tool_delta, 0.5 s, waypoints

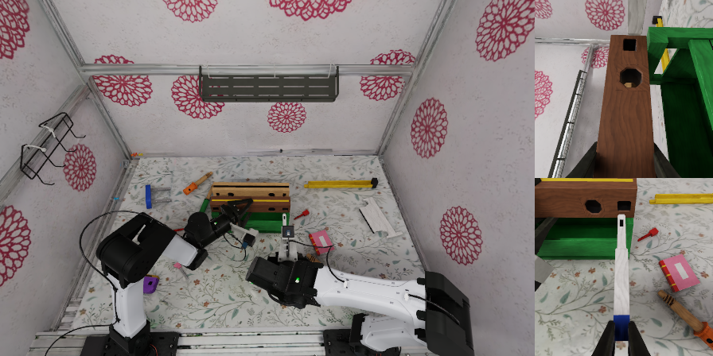R 46 731 321, 1 65 76, 100 0 -1, 13. L -64 737 492, 78 0 63, 1 100 0, 44. Camera 881, -1 77 64, 100 1 0

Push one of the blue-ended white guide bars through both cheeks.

R511498494502500502487 L500500499500500500496
